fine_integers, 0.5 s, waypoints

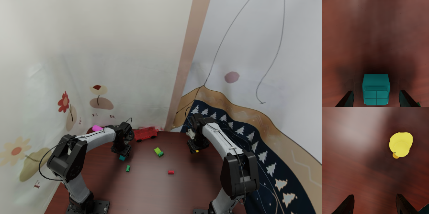R 300 -232 117, -1 -1 -100, 46 -89 0, 55. L 285 203 29, 0 0 -100, -31 -95 0, 59. Camera -94 -54 865, 69 5 -72, 7 -100 1
30019,-23214,11677,30458,7468,-180,5541,28469,20332,2883,30998,-4919,72,5874

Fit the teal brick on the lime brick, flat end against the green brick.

30107,-23167,11759,30430,7568,-166,5566,28250,20307,2343,31044,-4834,-358,5816
